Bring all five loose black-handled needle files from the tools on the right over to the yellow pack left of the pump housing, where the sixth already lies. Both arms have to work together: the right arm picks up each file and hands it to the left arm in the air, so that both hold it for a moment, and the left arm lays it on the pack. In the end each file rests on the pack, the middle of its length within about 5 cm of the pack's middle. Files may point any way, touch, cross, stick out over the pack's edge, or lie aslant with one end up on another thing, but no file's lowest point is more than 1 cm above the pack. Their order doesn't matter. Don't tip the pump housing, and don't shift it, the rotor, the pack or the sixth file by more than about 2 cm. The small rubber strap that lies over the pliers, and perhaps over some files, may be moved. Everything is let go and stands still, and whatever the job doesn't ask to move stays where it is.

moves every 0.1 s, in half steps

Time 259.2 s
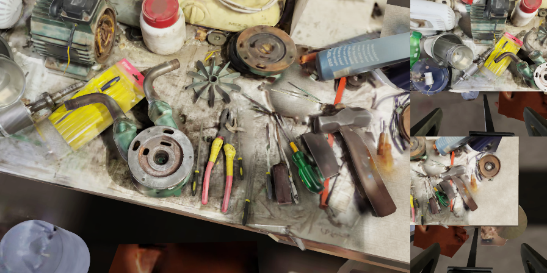C568 R590623286511588546598497481094 L415624323510587548598501479094

R476514505500500500460 L503512506500508500460
R453528508500500500460 L503522510502516500460
R433538511502500500460 L506532515502524498463
R431530511508506497467 L509530521507530495481
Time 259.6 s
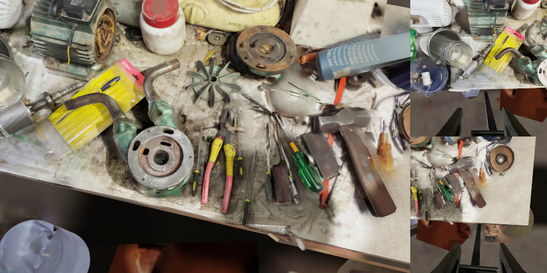C568 R581631288506591542599499486036 L415629323511589545597501475041

R437522513514510496478 L516524526511536494491
R463508511514514496494 L517510522511530494500
R465510513514514496500 L517508522513530494500
R458514516513514494500 L517514524511532494500
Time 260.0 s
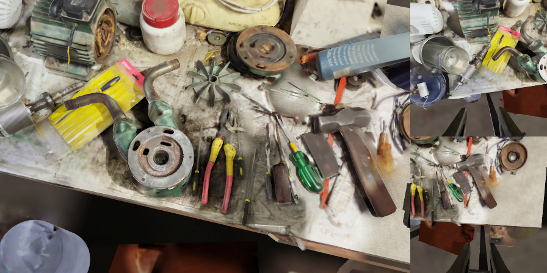C568 R571636289507590543599499487023 L415633325517588544593500463037

R442524516511512494500 L517526524509536493500
R461512513512512496500 L517518522509530493500
R466512517514516498500 L517520524509530493500
R460516518514514498500 L517522524509532493500
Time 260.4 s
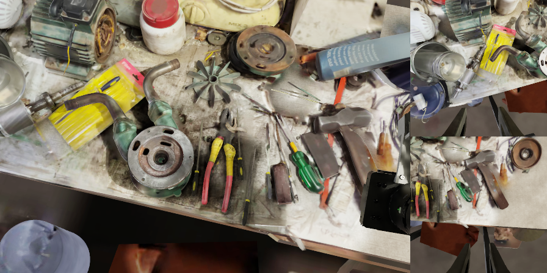C568 R561642291508590543599498487023 L416637327524587543588500452037

R442526518512512496500 L518530526509536493500
R460514516512512498500 L515522522507530493500
R464516519512514498500 L517522522507530493500
R459526522510514497500 L517522522509532493500
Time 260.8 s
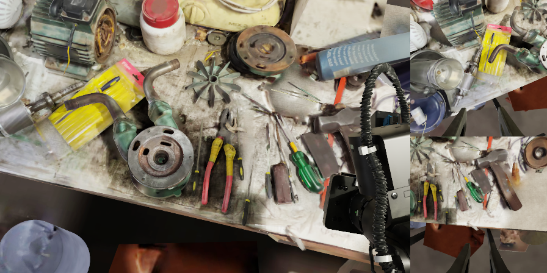C568 R552645292507589546599499487023 L417642330529587540581500442037

R442540522508512497500 L517530522509536491500
R456530520506510497500 L517522518507528491500
R465532521508512497500 L517522518507530491500
R461534523510512499500 L519522518507532491500
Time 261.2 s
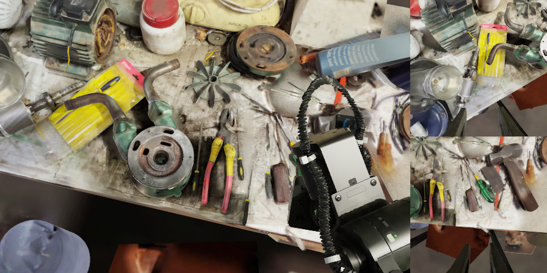C568 R542652293507589546599498487023 L417647332535586537573500432037

R449548523510512497500 L519530520507536491500
R460538520508510497500 L516526514505528491500
R468542520510512497500 L518524514507530491500
R471548522510512499500 L518524516507532489500
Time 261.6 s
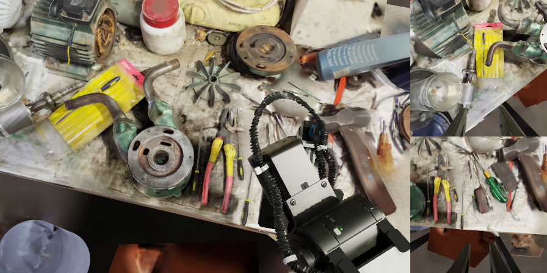C568 R534660295508588546599498486023 L418651334540585533564500423037

R463562521510510497500 L519532518507534489500
R470548518508508497500 L516526512505528489500
R478550519510508499500 L518524512505528489500
R483554521512508500500 L518522512507530489500
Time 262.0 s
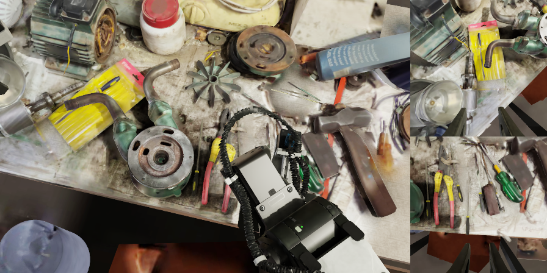C568 R529669296508588546599498486023 L418656336545585528554500416037

R482570517510506499500 L518528514505532489500
R484556514508506497500 L516520512505526489500
R490544517510506499500 L515514510505524489500
R494534519512508498500 L515508510507522489500
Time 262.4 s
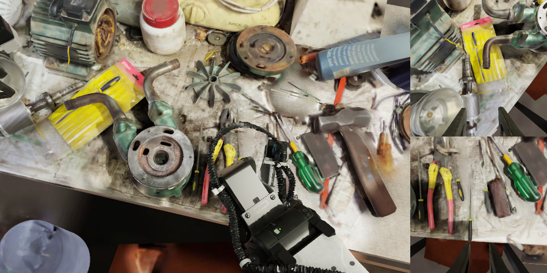C568 R526679296508588546599498486023 L419662337548585523544499410037

R500536514510506499500 L514506510506520487500
R501536510508506497500 L514504512506518487500
R501530510506506497500 L514500510505516489500
R501522510508506497500 L514496510505514489500
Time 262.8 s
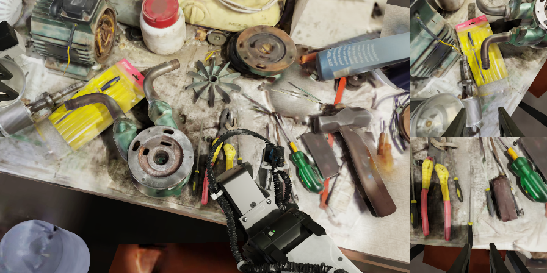C568 R526685297508588547599499485023 L419665338550584519538499408037

R503520508506504497500 L514492510505512489500
R505520505505504495500 L514490510507512489500
R505520505505504495500 L514490510507512489500
R507522505503504495500 L514490510505510489500
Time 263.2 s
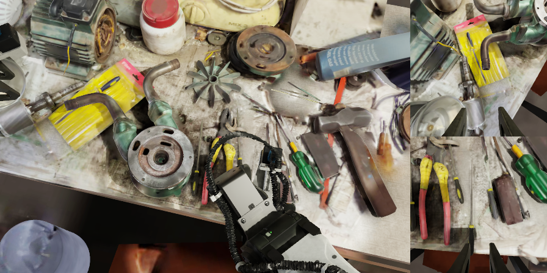C568 R525687297508587548599500485023 L419666339551584518534500406037

R506516503503504494500 L514488510505508489500
R506510503503504494500 L511486509505506489500
R506506503503504495500 L513484508505506489500
R508504503503504495500 L513484506502506488500
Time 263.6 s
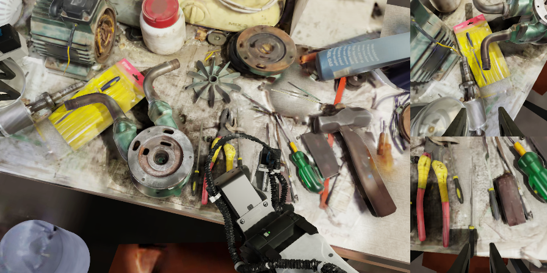C568 R525689297507587548599500485023 L419666339552584518533501406037

R508504501503506494500 L513484506502504488500
R508504501503504494500 L510488503501504490500
R506504499501504496500 L507494495499502492500
R506500499 L503498495
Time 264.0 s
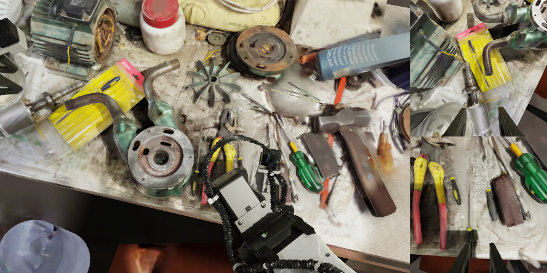C568 R526689297510586549599498484023 L421664341555581520531502405037

L501500494
L501502492
L501502494
L499500496
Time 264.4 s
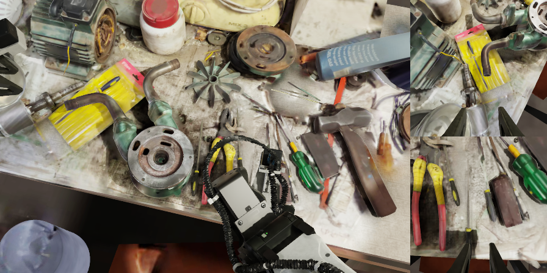C568 R526689298511586549598498483023 L421664340556580519531500405037

hold
hold
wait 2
R495502497
R489504495
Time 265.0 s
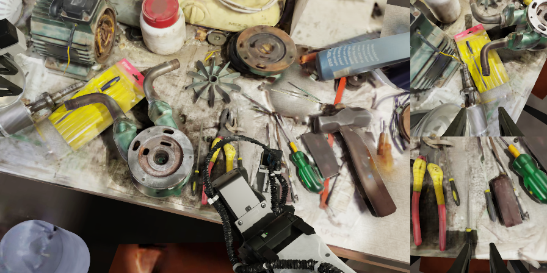C568 R526689297511586549598498483023 L421664340556581518531500405037

R487504496
R485506494
R485504496
R486502498
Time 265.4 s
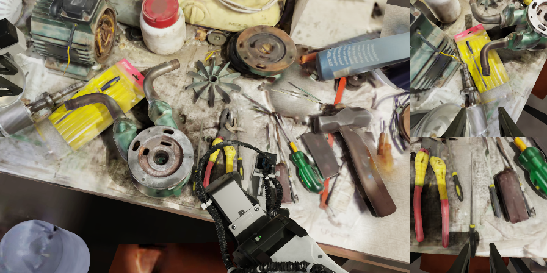C568 R524690296510587549599497483023 L421664340556581518531500405037

R484502498
R484502500
R484502502
R489504506
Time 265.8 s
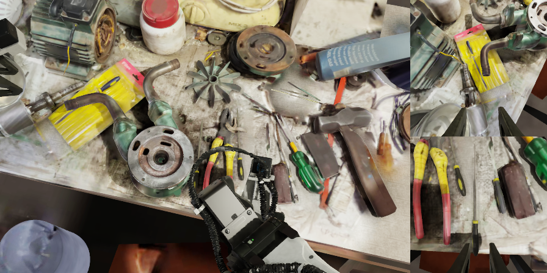C568 R522692295511587548599497483023 L421664340556581518531500405037

R491506507
R489504510
R491508509
R491510509
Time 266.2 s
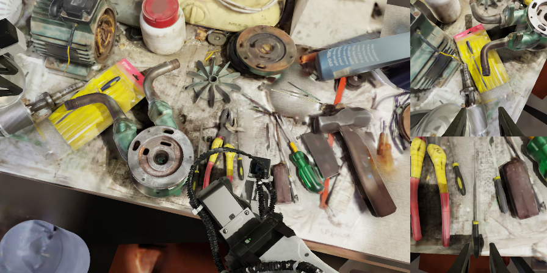C568 R522693295511587548598496483023 L421664340556581518531500405037

R493510509
R495512507
R497510506
R497510505
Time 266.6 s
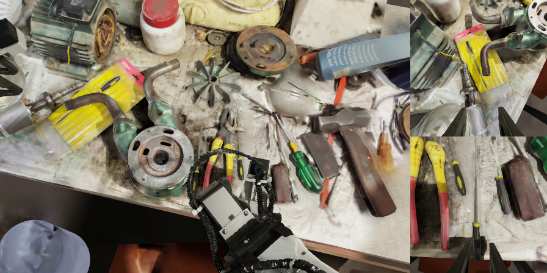C568 R522695295511587548598497483023 L421664340556581518531500405037

R497510506
R497512506
R497512506
R497512506
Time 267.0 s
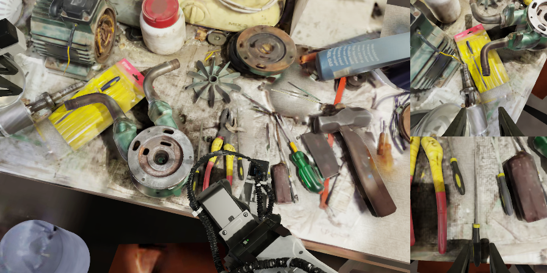C568 R522697295511587548598497483023 L421664340556581518531500405037

R497510506
R497510506
R497510506
R499514504
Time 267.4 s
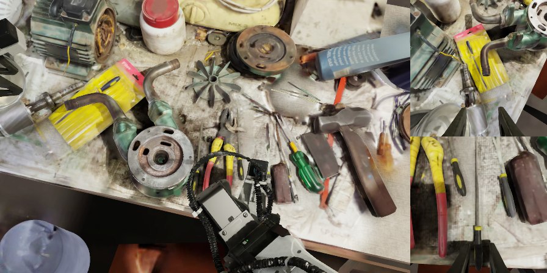C568 R521697296511586549598498483023 L421664340556581518531500405037

R500516502
R500500500
R500500500500500500500
hold
hold
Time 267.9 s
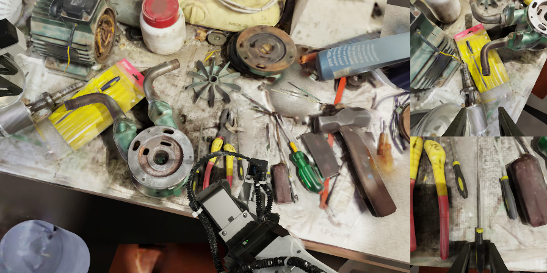C568 R521697296510586550598498483023 L421664340556581518531500405037

R500500500500500500477 L509502495504504499500
R500502498500500500477 L519502489510510499500
R500480500500500500494 L530502482516516498500
R500458500 L541502476524522497500
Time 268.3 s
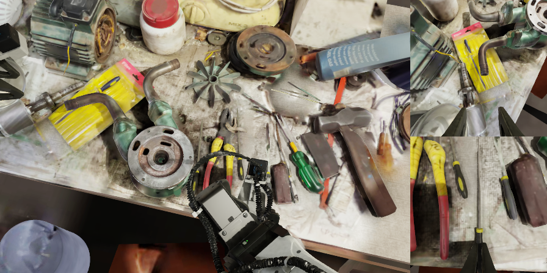C568 R521697296510586550598498483005 L422666339556581517529500404037

R498434500500486500500 L553492475532528496500
R495408505500472502500 L560484478537534493500
R484396512503458504496 L562484479541534490500
R474398516503448506496 L562486479541536488500
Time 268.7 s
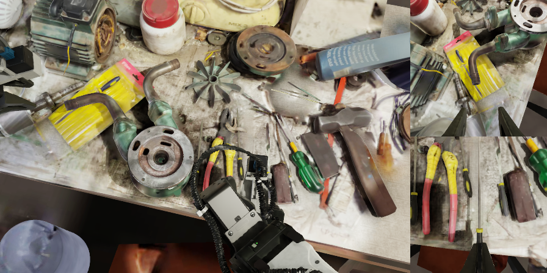C568 R521688296506586551600497493005 L428667334559579518516511402037

R470412516500442502496 L564488479541536486500
R464420515498438502496 L566484481543536486500
R452422521498436502496 L566484479543536486500
R445422526501434506496 L566484479543536486500
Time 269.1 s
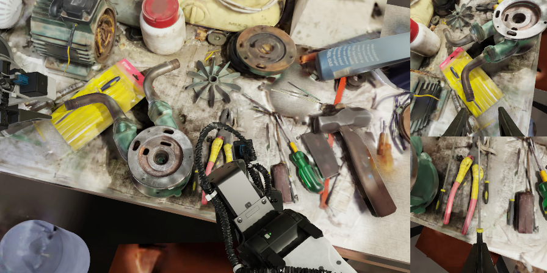C568 R517680299494587550598496518005 L435668330564574519502523403037

R439426528501434506496 L564482479543536486500
R435436527501434506496 L564484477541536486500
R431448528501434504496 L565484475541536486500
R431464528499434504496 L565484475541536486500
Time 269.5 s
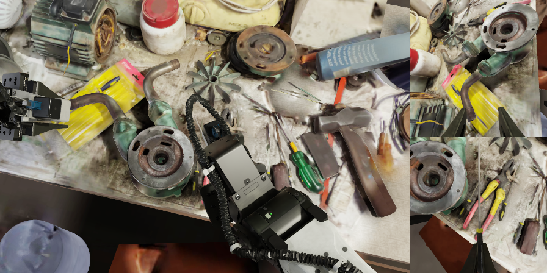C568 R508672304480586548590496544005 L443668327569570519488536408037

R433472527496434503496 L565486477543536486500
R433468527497434505496 L564488479542536484500
R429464528499432506496 L562492483540534484500
R429462526499432506496 L563494487540534484500
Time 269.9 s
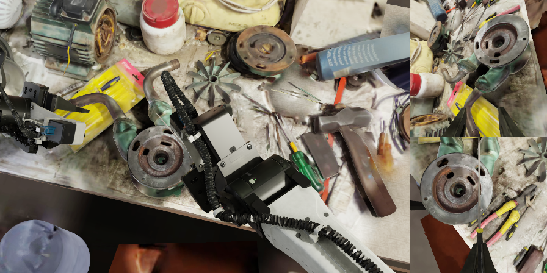C568 R499670309469587539574496567005 L451670324574566517476549416037

R435466523499436506496 L561494492536530485500
R442470518499442506496 L556492494533524487500
R453472510497450506496 L546492496527520488500
R468476504497462506496 L534492495521516489500
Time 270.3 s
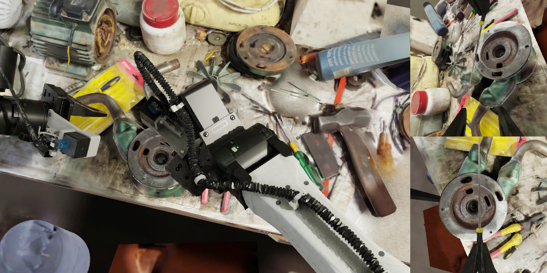C568 R490667313462587531557496582005 L457670324576562517470558424037

R472478504497468508496 L528496496517512490500
R474478504497470508496 L527500494513510490500
R473478508497472508496 L529502490509508491500
R471478508499472510496 L529502490507508491500
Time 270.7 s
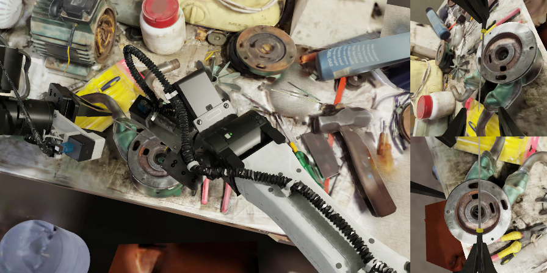C568 R488667314459588526549497587005 L459671324578561518468562428037

R473478508497474510496 L527504492505506491500
R475478507497474510496 L525506493503504494500
R477478507497478510496 L523508493501504494500
R482480502497482508496 L517508494501502494500
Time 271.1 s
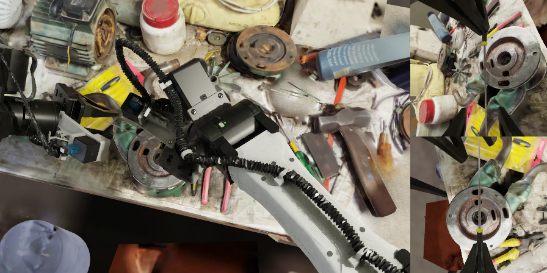C568 R485666315458588523542497591005 L462670324579559517468563429037

R486480500497486508496 L511510494
R488482500497488510496 L511508492
R488482502499488510496 L511508492
R488482502499490510496 L509506493
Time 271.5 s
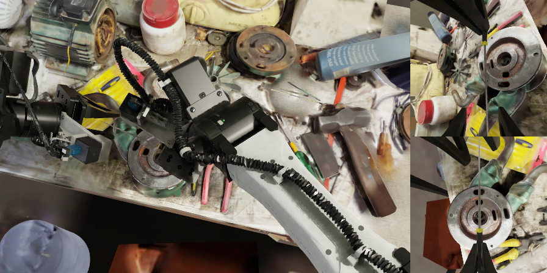C568 R485666315457588522540497591005 L462671324579559517469563429037

R488482502499490510496 L507504495
R488484502499492510496 L506498497
R492490501499494508496 L506496497
R494496499499496504496 L504496497
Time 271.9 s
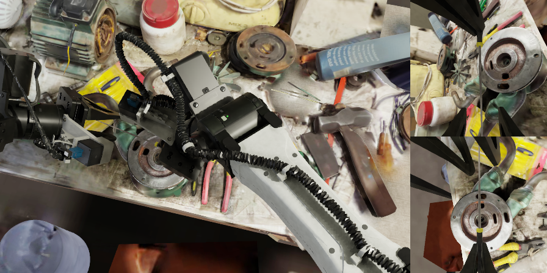C568 R484664315453586520537499593005 L463672324579558518469564429037

R496498499 L502498498
L502496498
hold
hold
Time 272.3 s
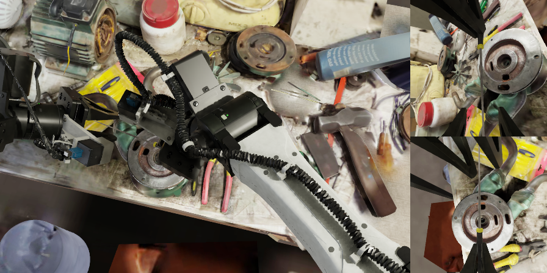C568 R483664315452586519536499593005 L463672324580558518469564430037

hold
L500500498500500500464
L500500498500500500464
L500500498500500500487
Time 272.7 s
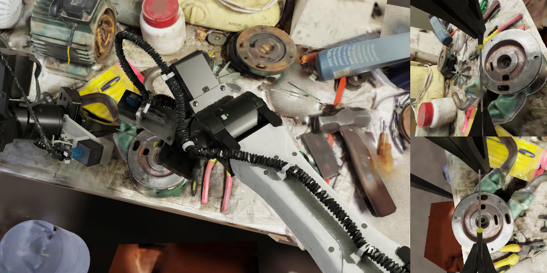C568 R484664315452586519536500593005 L463672323580557517469564429001

hold
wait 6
R498500502500500500514 L498500500
R498500502500500500512
R514482498500504500509 L474498500498498502500
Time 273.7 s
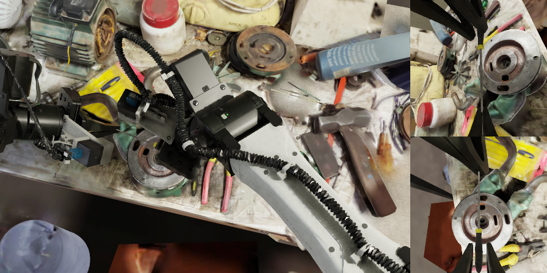C568 R483663316452586519536499593016 L463672323580557517469564429001

R529468490500508500500 L453494498496494503500
R549474489500524498500 L431492495486484504500
R570476493500540500500 L420490493478474503500
R584482495502552500500 L418492489470468504500
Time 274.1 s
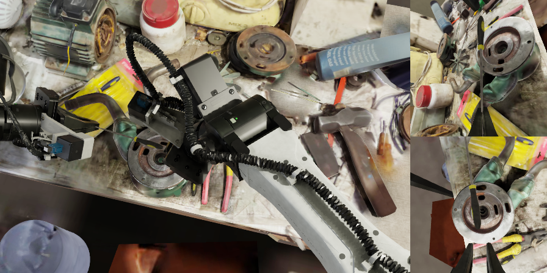C568 R489664313456588520544502590016 L453671324577559523477560423001

R585486505506558501500 L419492487466466503500
R579490516510562503500 L417494487464462503500
R577496518512564502500 L418490489462460503500
R575500520515564504500 L416486491462460505500
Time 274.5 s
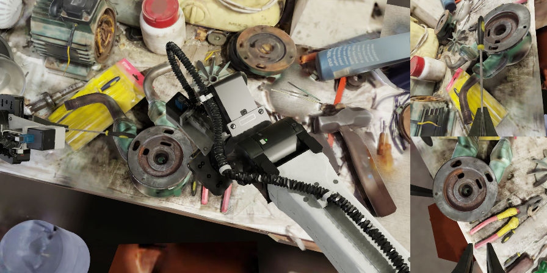C568 R501667311464589528566503575016 L440671322572563528492547412001

R574502522515564504500 L415484495465458507500
R568508523515564504500 L412488492463458507500
R564514524517566504500 L410492490461458507500
R556524523516566502500 L410500488461458507500
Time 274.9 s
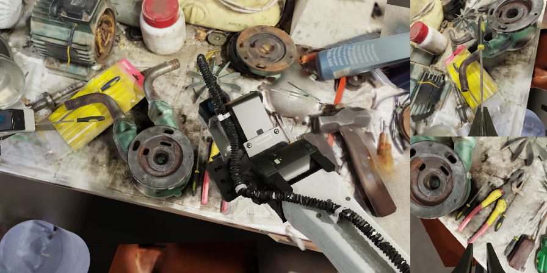C568 R510673311475590536584501554016 L427668322565568533511535407001

R552530523516566502500 L412512488459458508500
R544532524518566502500 L421538484454458506500
R535538521518566502500 L429554485452456506500
R527546521516558502500 L444568489454456506500
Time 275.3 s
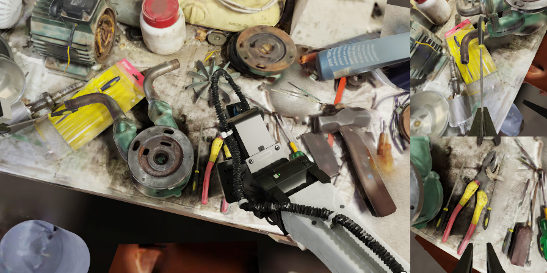C568 R517680312488589543596499528016 L417672321557575534530520407001

R521558517514550502500 L458580490455456508500
R514568514512536500500 L470598490459458508500
R511570509510524499500 L475606497463458509500
R508546511512516498500 L476580503475468509500
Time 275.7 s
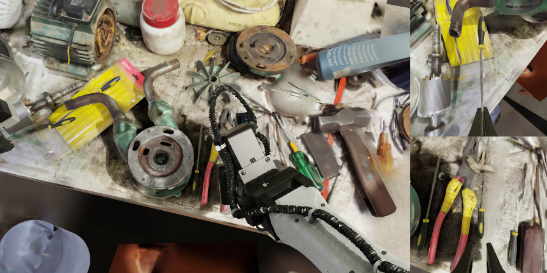C568 R519690312495589545599499514016 L414683318551581529546503411001

R504520512512510500500 L495570521487480508500
R504504512512508500500 L511568533495488509500
R505502507510506499500 L523574535495492507500
R508504503508506497500 L534556544497492506500
